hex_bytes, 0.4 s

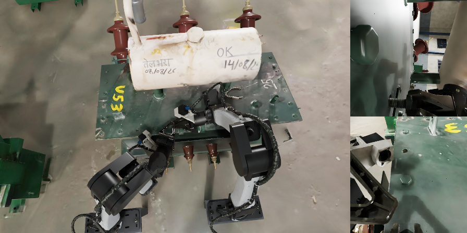R -14 777 286, -93 36 -9, -6 10 99, 15. L -26 780 263, 31 16 94, 4 -99 16, 92. Camera 803, -1 92 38, 100 1 0

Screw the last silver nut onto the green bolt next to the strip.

7FE806806800800800FFF8007F9800800800800005
